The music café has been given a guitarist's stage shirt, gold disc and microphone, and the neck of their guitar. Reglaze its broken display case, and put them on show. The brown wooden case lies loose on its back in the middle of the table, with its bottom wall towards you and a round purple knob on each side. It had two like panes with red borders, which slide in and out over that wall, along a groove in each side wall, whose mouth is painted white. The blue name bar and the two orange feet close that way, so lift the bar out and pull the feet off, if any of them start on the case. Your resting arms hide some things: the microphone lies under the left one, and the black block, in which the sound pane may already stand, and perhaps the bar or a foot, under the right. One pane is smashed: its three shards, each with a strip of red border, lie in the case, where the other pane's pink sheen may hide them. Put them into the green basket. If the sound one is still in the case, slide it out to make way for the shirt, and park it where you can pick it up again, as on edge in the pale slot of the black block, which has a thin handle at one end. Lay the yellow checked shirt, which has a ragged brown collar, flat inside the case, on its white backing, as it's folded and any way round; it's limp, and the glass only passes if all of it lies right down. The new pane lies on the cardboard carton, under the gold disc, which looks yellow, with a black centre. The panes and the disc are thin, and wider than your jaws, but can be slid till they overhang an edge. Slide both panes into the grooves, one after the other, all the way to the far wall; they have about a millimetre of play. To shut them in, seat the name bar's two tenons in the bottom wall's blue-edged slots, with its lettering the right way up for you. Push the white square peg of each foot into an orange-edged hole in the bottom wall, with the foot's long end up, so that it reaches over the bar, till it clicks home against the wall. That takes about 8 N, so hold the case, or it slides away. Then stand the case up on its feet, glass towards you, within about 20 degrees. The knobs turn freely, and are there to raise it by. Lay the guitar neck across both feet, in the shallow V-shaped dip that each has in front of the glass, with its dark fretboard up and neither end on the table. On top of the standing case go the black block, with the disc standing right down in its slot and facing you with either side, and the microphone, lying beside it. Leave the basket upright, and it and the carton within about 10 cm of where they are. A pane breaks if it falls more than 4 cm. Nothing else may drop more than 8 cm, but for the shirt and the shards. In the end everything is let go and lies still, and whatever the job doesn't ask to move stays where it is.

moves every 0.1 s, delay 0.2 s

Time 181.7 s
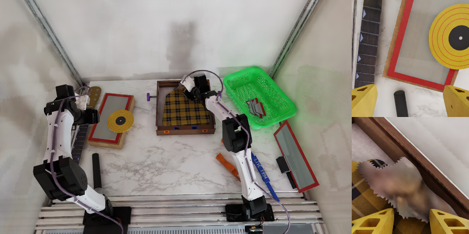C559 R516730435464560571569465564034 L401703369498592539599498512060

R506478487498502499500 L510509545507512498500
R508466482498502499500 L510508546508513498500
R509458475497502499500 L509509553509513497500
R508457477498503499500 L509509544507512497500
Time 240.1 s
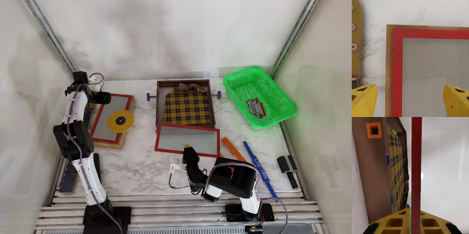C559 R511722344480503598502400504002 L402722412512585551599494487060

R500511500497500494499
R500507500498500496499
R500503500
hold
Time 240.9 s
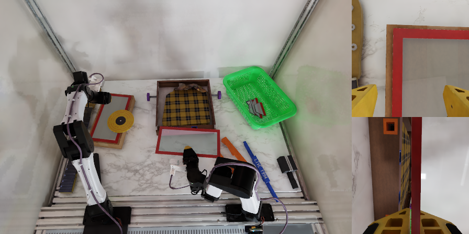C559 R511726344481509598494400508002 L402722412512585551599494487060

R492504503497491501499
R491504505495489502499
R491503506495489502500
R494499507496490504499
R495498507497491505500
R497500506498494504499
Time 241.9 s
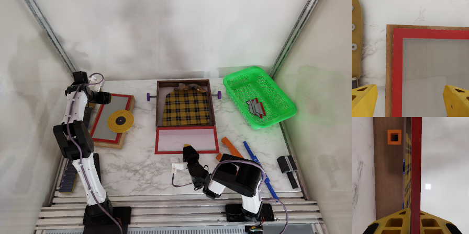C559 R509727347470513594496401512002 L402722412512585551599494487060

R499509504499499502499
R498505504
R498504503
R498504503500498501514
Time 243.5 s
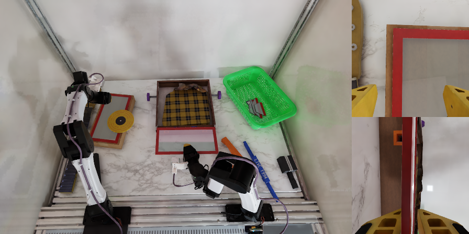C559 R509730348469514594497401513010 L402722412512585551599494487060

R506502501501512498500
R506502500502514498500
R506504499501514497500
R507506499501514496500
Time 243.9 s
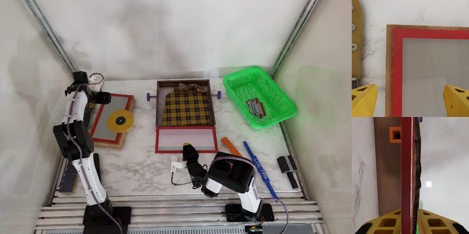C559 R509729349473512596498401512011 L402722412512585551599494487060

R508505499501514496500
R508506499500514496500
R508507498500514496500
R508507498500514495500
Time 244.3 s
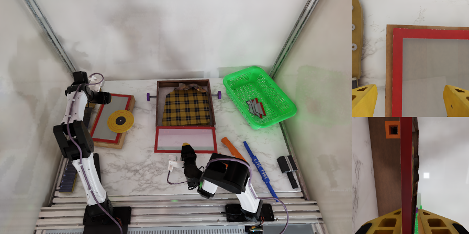C559 R509729349484509598499400509011 L402722412512585551599494487060

R506508497500513495500
R503508497500511495500
R503507497499509496500
R504507497499506496500
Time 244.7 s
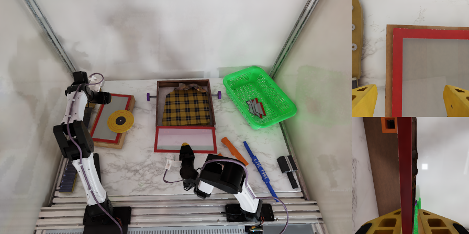C559 R509729349493507599500400507011 L402722412512585551599494487060

R505506497498505496500
R505506497498504495500
R504506497498504495500
R504506497498504496500
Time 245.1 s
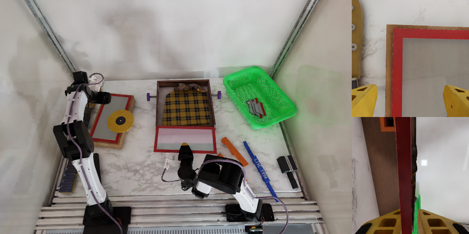C559 R508730350495507600501400507011 L402722412512585551599494487060

R504505497499503496500
R503504498499502497500
R502502499
R502502499
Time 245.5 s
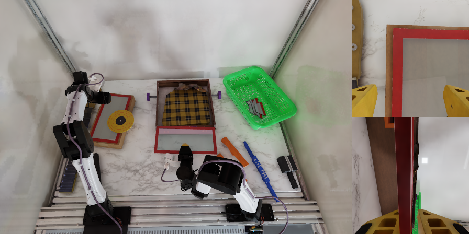C559 R509731349498508600498400507011 L402722412512585551599494487060

hold
hold
hold
R499500501
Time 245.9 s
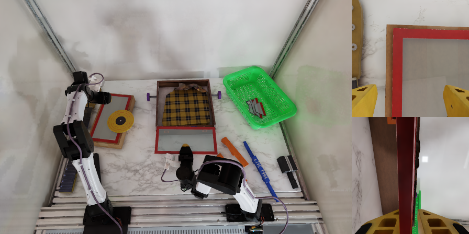C559 R510731349499508600497400508011 L402722412512585551599494487060

R498500502
R498501504
R498501505
R499501506
R499502506
R499503505
R498503505
R499502505
R499501505
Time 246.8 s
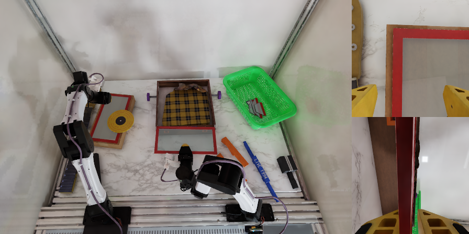C559 R509731349499508600497400508011 L402722412512585551599494487060

R499501505
R499501505
R498501504
R497501502
R497500501
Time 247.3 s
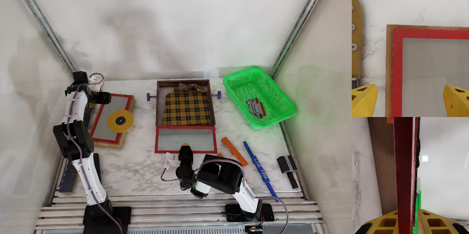C559 R510731350499508600497400508011 L402722412512585551599494487060

R498499500
R498498500
R499498500
R499498500
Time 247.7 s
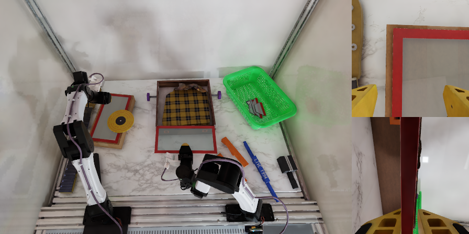C559 R509732350498509600496400508011 L402722412512585551599494487060

R499498500
R499498500
hold
hold
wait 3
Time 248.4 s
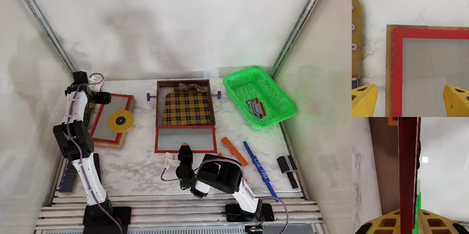C559 R509732350498508600496400508011 L402722412512585551599494487060

hold
R500499500
R501500501
hold
R501500502
R501500504
R501501506500499500500
R501501507
R501502507
R501502507
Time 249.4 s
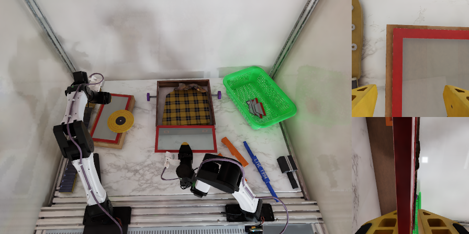C559 R509731352498508600497400508011 L402722412512585551599494487060

R501502507
R502502508
R502501506
R502501503
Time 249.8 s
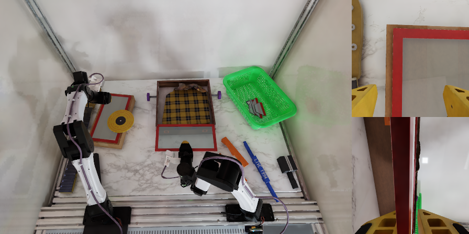C559 R509732354498508600498400508011 L402722412512585551599494487060

hold
hold
hold
hold
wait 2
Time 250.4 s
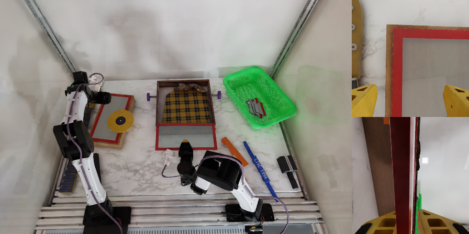C559 R509732354497508600498400508011 L402722412512585551599494487060

R502501500
R501502500
R501501500
R501501500
R501501500
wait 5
R500501501
R499501502500500500496
R498500502
R497500506500498500500
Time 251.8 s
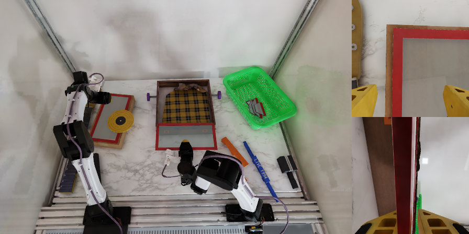C559 R510732355497508600497400508009 L402722412512585551599494487060

R497500510500497501500
R497501516500497500500
R496502518
R495502521
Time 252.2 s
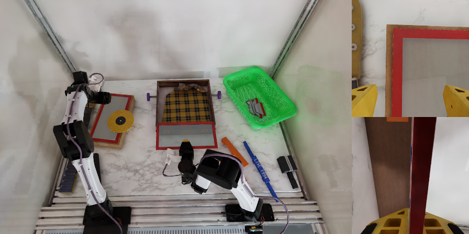C559 R511733357497509600497400508004 L402722412512585551599494487060

R495502521499498499500
R497500521499499499500
R498500520499500499500
R496501513
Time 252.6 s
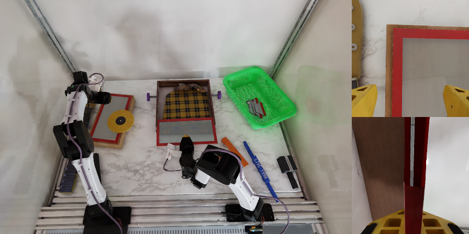C559 R511732364497508600498400508004 L402722412512585551599494487060

R496503508
R496503503499499498513
R496502502499499498513
R496502502499499498507
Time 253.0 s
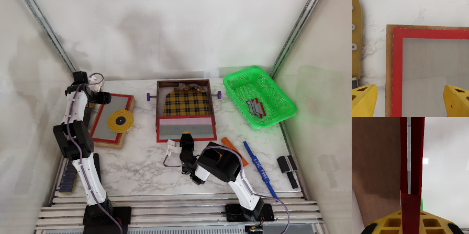C559 R511732367497508600498400508009 L402722412512585551599494487060

R496502502
R497502501
R498503501
R501503500499501499510
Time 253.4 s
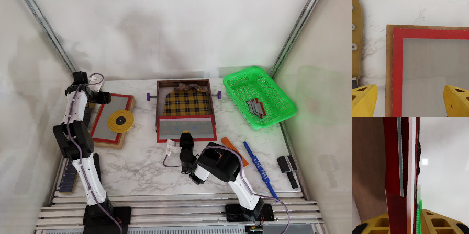C559 R510732367496507600498400507016 L402722412512585551599494487060

R503501500500502500510
R504500488500503501506
R505499476501503501500
R506501464500503500500
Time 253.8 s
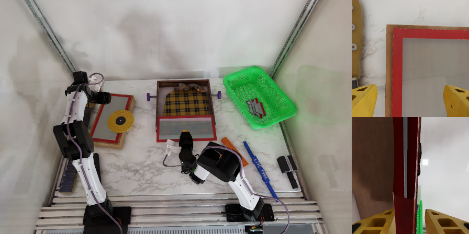C559 R510732367496508600497400508025 L402722412512585551599494487060

R508503456499503499500
R507503457497502500500
R506505461493500499500
R506500472487498502500
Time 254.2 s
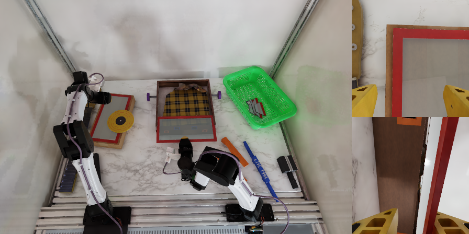C559 R509735357496510599493401510026 L402722412512585551599494487060

R506496482481496505500
R508496490476496506500
R508500492473495506500
R510508493470495504500
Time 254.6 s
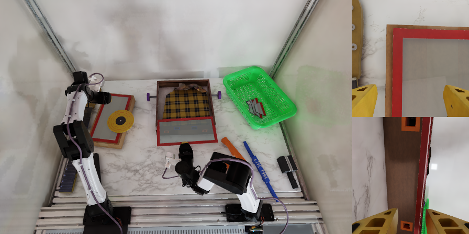C559 R508733351491520598496402520026 L402722412512585551599494487060

R507511492468494503500
R504507491468493504500
R503503490469493506500
R503500489470493507500
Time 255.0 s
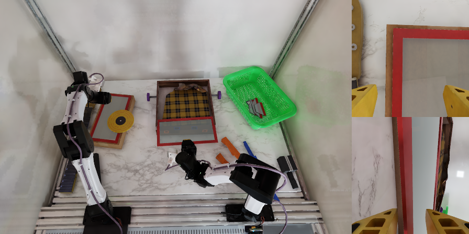C559 R510732352484547587499412548026 L402722412512585551599494487060

R502498488470493507500
R500495488471493507500
R499492488471493508500
R500491487471493508505
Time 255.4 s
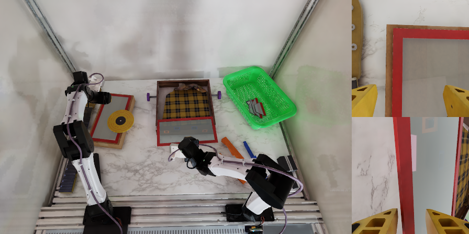C559 R511732352478566572500427568026 L402722412512585551599494487060

R500489487472493508505
R499488488472493508500
R499489488472493508500
R498492492474493507500
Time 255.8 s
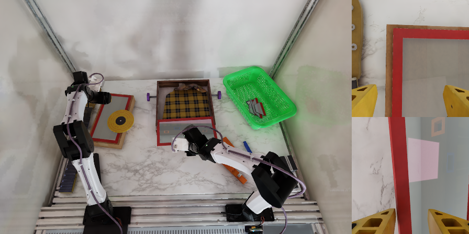C559 R512728353469582548501450587031 L402722412512585551599494487060

R499497492474492506500
R500501488481493503500
R500501486487494502500
R500502482492495500500
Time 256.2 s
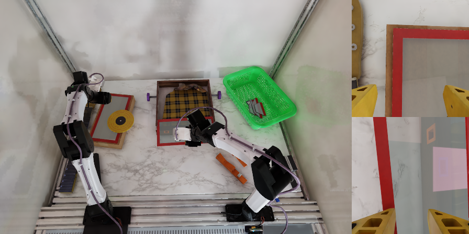C559 R511725356462587532502466594031 L402722412512585551599494487060

R499500486494497500500
R498499490496497500500
R498498492497498501500
R498498494
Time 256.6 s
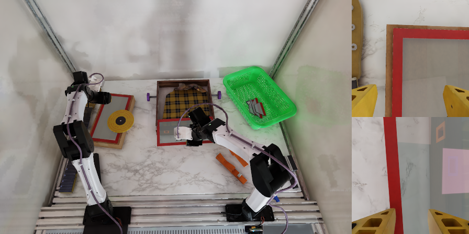C559 R512725354461589524500474596031 L402722412512585551599494487060

R499499496
R499499498
R500498499
R500498500
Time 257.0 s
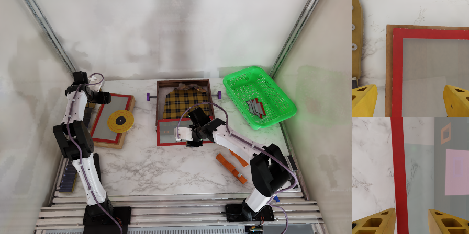C559 R512726353460589522499476597031 L402722412512585551599494487060

R500498500
R499498500
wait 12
R501502496502500500500
R501506492
R501507492
R502510495
R501513502502502501500
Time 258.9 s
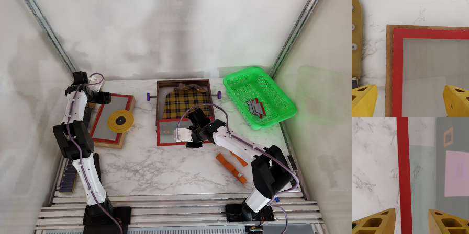C559 R511725350459589521497475597031 L402722412512585551599494487060

R501516504502502501500
R502520503
R501520503
R502520502
